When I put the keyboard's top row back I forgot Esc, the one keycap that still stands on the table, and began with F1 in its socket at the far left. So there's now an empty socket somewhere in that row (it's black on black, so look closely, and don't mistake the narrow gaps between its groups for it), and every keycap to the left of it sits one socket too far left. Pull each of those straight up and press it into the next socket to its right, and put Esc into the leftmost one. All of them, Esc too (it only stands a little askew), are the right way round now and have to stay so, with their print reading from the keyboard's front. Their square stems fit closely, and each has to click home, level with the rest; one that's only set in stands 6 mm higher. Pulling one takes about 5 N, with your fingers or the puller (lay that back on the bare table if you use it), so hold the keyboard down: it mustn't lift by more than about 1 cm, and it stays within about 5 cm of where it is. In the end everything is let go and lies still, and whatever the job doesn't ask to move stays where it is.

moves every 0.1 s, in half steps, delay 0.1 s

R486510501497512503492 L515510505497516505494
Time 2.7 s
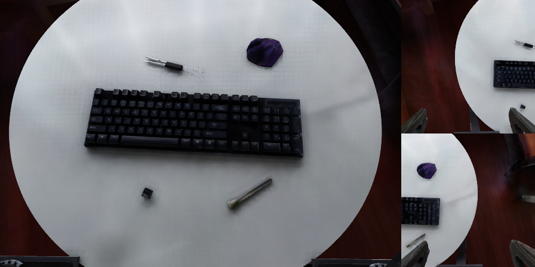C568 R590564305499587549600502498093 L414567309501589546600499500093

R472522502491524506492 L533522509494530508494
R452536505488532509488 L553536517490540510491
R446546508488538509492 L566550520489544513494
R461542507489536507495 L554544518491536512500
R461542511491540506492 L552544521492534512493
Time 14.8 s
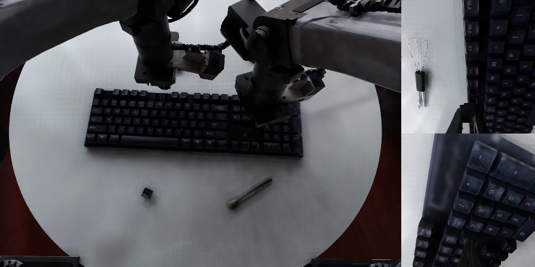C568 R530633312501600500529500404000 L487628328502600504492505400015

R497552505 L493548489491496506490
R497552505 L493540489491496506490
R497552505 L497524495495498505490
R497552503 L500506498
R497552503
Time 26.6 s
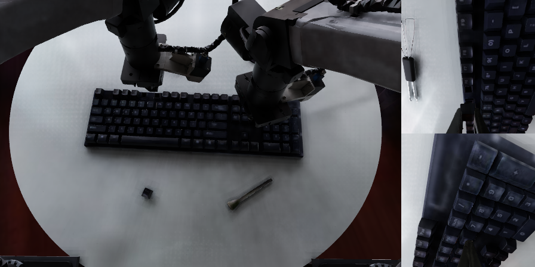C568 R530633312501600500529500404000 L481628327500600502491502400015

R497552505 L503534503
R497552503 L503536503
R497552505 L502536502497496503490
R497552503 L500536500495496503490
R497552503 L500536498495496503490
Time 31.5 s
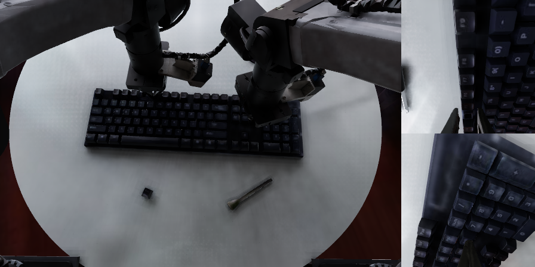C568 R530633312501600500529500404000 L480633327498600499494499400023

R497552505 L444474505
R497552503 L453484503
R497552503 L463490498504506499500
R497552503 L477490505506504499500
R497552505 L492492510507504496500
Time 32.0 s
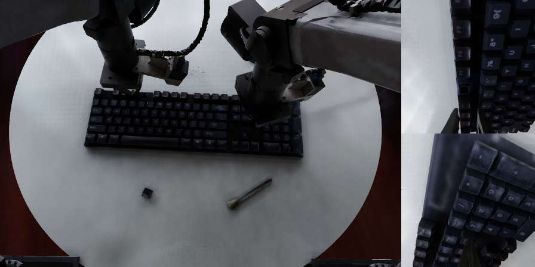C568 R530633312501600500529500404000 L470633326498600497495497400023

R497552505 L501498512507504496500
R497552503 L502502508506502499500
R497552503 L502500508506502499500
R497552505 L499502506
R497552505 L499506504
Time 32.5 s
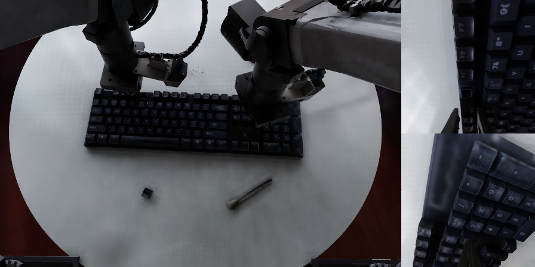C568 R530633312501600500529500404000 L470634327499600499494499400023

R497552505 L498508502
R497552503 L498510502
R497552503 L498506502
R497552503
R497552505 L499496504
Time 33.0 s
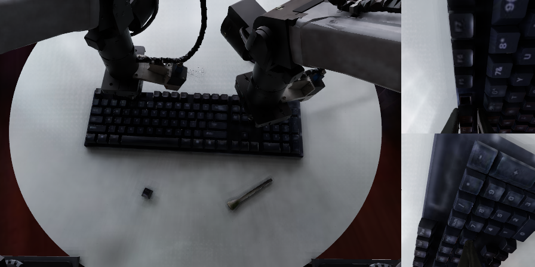C568 R530633312501600500529500404000 L469637326499600499494499400023

R497552505 L498496502
R497552503 L498496502
R497552503 L498496500
R497552503 L498496500
R497552505 L498496500
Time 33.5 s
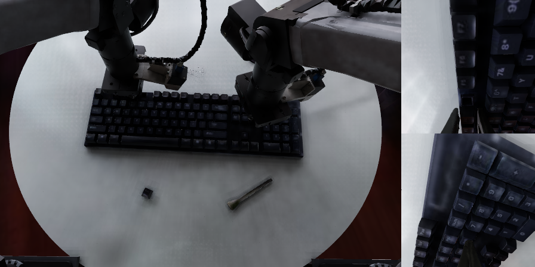C568 R530633312501600500529500404000 L470637327499600500493500400023

R497552505 L498496500
R497552503
R497552503 L498496500
R497552503
R497552505
R497552505
R497552503
R497552503
R497552503 L500498500500500500478
R497552505 L500498500500500500478
R497552505 L500498500500500500486
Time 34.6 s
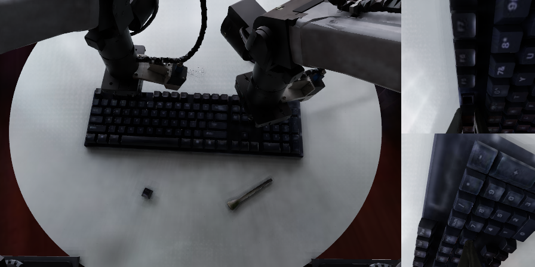C568 R530633312501600500529500404000 L469637327499600500493500400015

R497552503 L500498500500500500486
R497552503 L500498500500500500486
R497552503 L500482500
R497552505 L500466500
R497552505 L500456500
R497552503 L500448500
R497552503 L500454500
R497552503 L500474500
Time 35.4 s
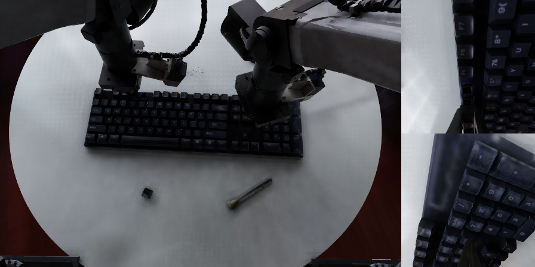C568 R530633312501600500529500404000 L469632327499600500493500400015

R497552503 L510496500
R497552505 L521504501
R499552504 L522504505
R497552503 L526510506
R497552503 L524516505
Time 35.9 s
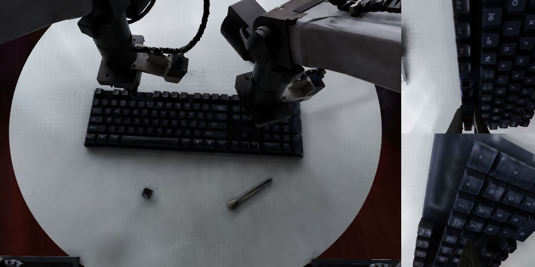C568 R530633312501600500529500404000 L470629326499600501492501400015

R497552503 L524520505
R498552502 L522524505
R497552503 L516528507
R497552503 L510532506496496501490
R497552503 L508532506
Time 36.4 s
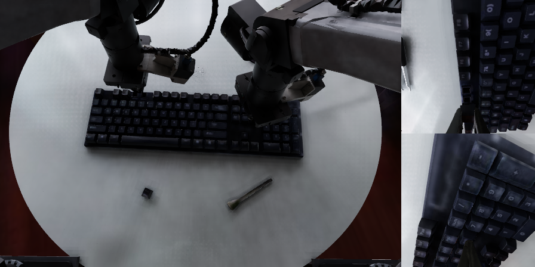C568 R530633312501600500529500404000 L473629326499600502491502400015

R499552504 L508534506
R497552505 L508534506
R497552503 L505532505496496501490
R497552503 L505532503496496501490
R497552503 L504532501494496501490
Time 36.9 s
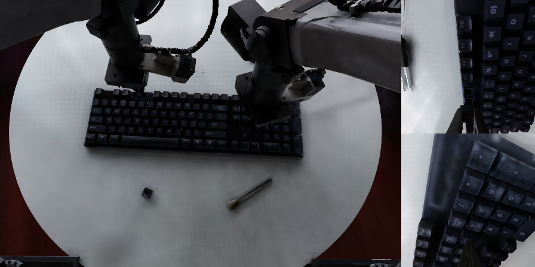C568 R530633312501600500529500404000 L474629327500600503491503400015

R497552503 L504534501494496501490
R497552503 L504528501494496501490
R497552505 L504516501
R497552505 L504502501
R497552503 L505494503
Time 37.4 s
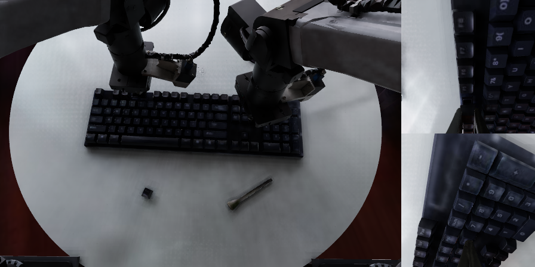C568 R530633312501600500529500404000 L474634327498600499493499400015

R497552503 L504494501
R497552503 L502496502
R499552504 L502496502
R497552505 L502494502
R497552503 L502496502
R497552503 L502496502
R497552503 L500496502
R497552503 L500496502
R497552503
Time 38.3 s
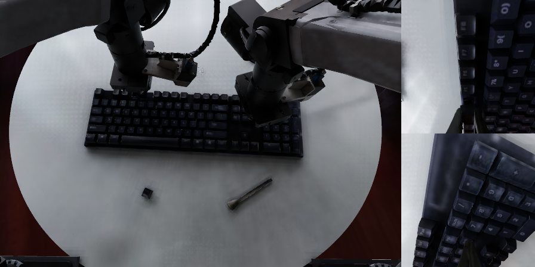C568 R530633312501600500529500404000 L474634327499600500493500400015

R497552505
R498552502
R497552503
R497552503 L500500498
R497552505 L499502496
R497552505 L499512494497500503490
R497552503 L496518493
R497552503 L496524493495500503490
R497552503 L496526491493500504490
R497552505 L496530491493500506490
R497552505 L496534491491500506490
R497552505 L495534489491500506490
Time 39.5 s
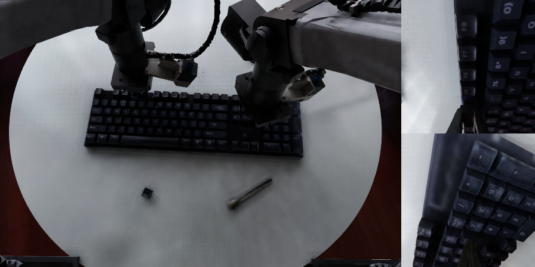C568 R530633312501600500529500404000 L474634327499600499493499400015

R497552503 L493540489489500507490
R497552503 L493540489491500506490
R497552503 L493540489491500506490
R497552505 L493540489491500506490
R497552505 L493540489491500506490
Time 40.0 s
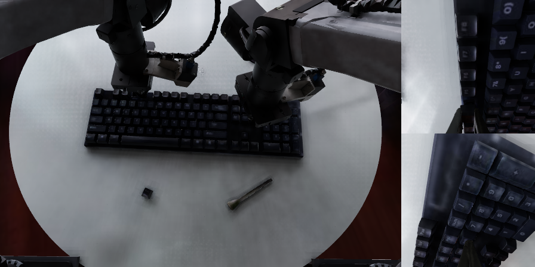C568 R530633312501600500529500404000 L474634327498600498493498400015

R497552503 L493540489491500506490
R497552503 L493540489491500506490
R497552503 L493540489491500506490
R497552503 L493540489491500506490
R497552505 L493540489491500506490
R497552503 L497508495498500502490
R497552505 L500476500506500499490
R497552505 L500474500
R497552503 L500474500
R497552503 L500476500
R497552503 L500478500
R499552504 L500478500
R497552505 L500480502
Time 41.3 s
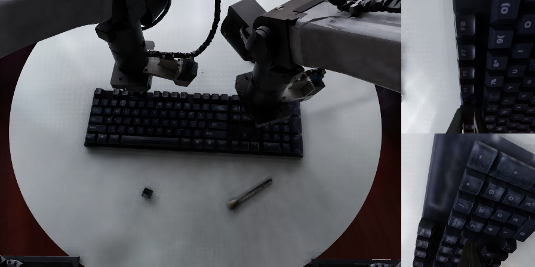C568 R530633312501600500529500404000 L474634327498600498493498400015

R497552503 L500482502
R497552503 L500490502
R497552503
R497552503
R497552503
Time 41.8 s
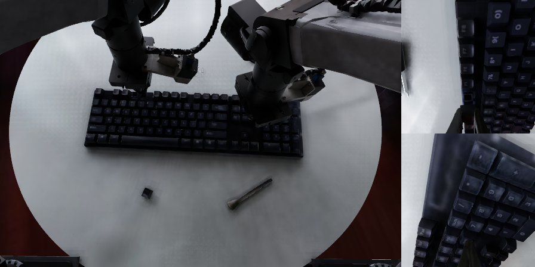C568 R530633312501600500529500404000 L475631327499600500493500400015

R497552505
R497552505
R497552503 L498506500
R497552503 L498510500
R497552503 L498512500
R497552505 L500516500
R497552503 L500518500
R499552504 L498520498
R497552505 L497520497
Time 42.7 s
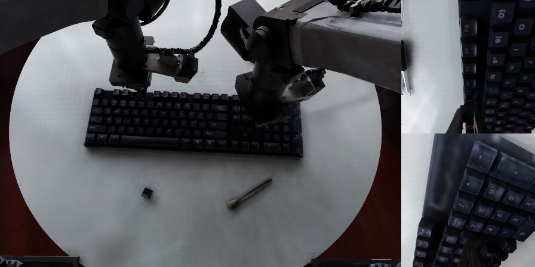C568 R530633312501600500529500404000 L475631327499600501493501400015

R497552503 L497520495
R497552503 L496520493
R497552503 L496520493
R497552503 L497516495
R497552503 L498510498
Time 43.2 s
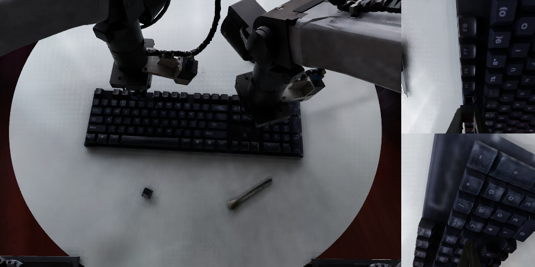C568 R530633312501600500529500404000 L474632327499600501493501400015

R497552505 L500506500
R497552505 L498506498
R497552503 L498506498
R497552503 L498506498
R497552503 L500506498
R497552503 L500504498
R499552504 L500504498
R497552505 L500504498
R497552503 L500504498
R497552503 L500504498
R497552503
R498552502
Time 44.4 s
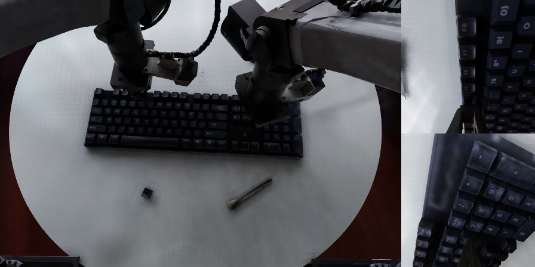C568 R530633312501600500529500404000 L474633327499600501493501400015

R497552505
R497552503
R497552503
R497552505 L500502498
R497552503 L498502498
R497552503 L497512497496500501490
R497552503 L498516498494500501490
R497552505 L500520498495500503490
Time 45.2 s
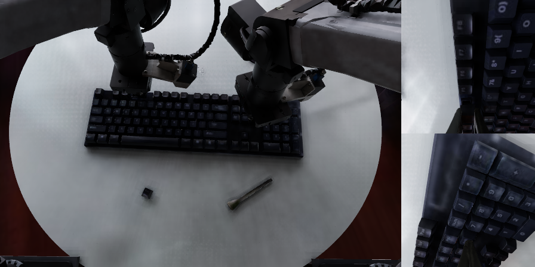C568 R530633312501600500529500404000 L474634326498600500493500400015

R497552505 L502518498495502503490
R497552505 L499522496495502503490
R497552503 L497528497493500504490
R497552503 L497534495491500504490
R497552503 L496538493491500504490
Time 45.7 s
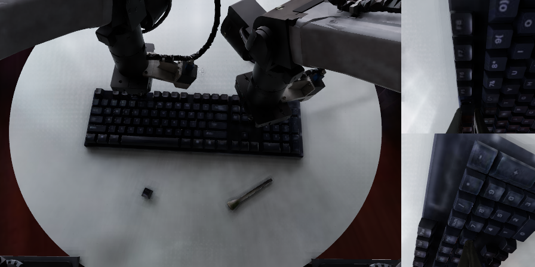C568 R530633312501600500529500404000 L474635326498600499493499400015

R497552505 L496538493491502504490
R497552503 L496538493491502504490
R497552503 L498538492491502504490
R497552503 L498538492491500504490
R498552502 L498538492493500504490
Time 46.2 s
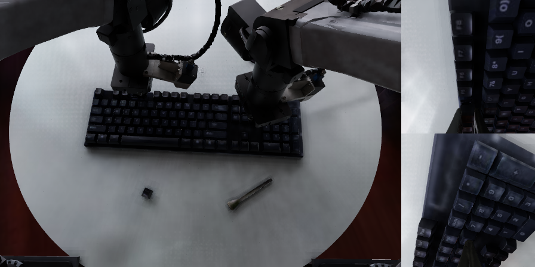C568 R530633312501600500529500404000 L474635326498600498493498400015

R497552503 L495532489491500504490
R497552503 L495522487493502504490
R497552503 L495522487493502504490
R497552505 L493522487493500504490
R497552505 L497510495500500500490
R497552505 L500498500507500494490
R497552503 L500500500505500495514
R497552503 L500500500503500497508
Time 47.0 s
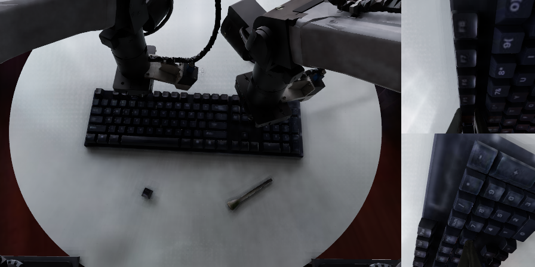C568 R530633312501600500529500404000 L474637327498600499493499400015

R497552503 L502500500502502498506
R497552505 L504494501
R497552503 L505494503
R498552502 L505494503
R497552503 L503494503
R497552503 L503476503
R497552505 L503456503
R497552505 L499444506
R497552505 L494432510
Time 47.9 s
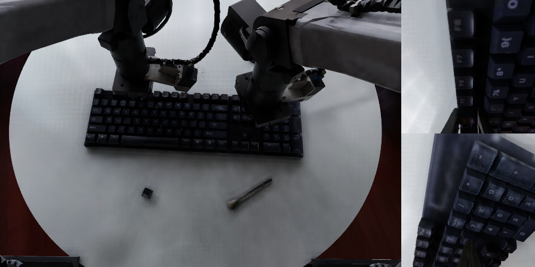C568 R530633312501600500529500404000 L474637326498600499493499400023

R497552503 L474438510
R497552503 L453448511
R497552503 L440460508
R497552503 L441470503
R497552505 L463474500
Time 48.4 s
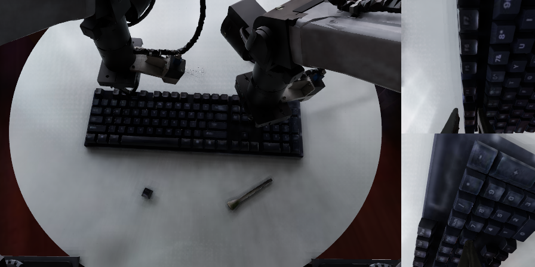C568 R530633312501600500529500404000 L467633327498600498494498400023

R497552503 L487482505505504497500
R497552503 L500486510507502496500
R497552505 L504490509507502496500
R497552505 L506494509507502496500
R498552502 L506494507507502496500
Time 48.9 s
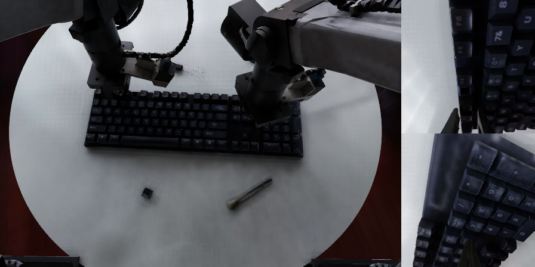C568 R530633312501600500529500404000 L464634327498600497494497400023

R497552503 L506496507507500496500
R497552503 L506498507505500497500
R497552503 L504498507505500497500
R498552502 L503498505
R497552505 L503496505
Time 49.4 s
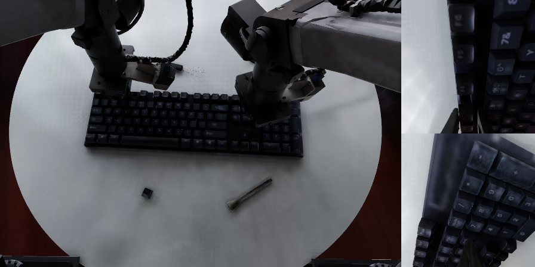C568 R530633312501600500529500404000 L464637327498600499493498400023

R497552503 L503492505
R497552503 L503492505
R497552503 L505492505
R497552503 L505492505
R499552504 L503492505
R497552503 L503492505
R497552503 L503492503
R497552503 L505492503
R499552504 L502492502
R499552504 L502492502
R497552503 L502492502
R497552503 L503492503
R497552503 L500494502
R497552503 L500494500
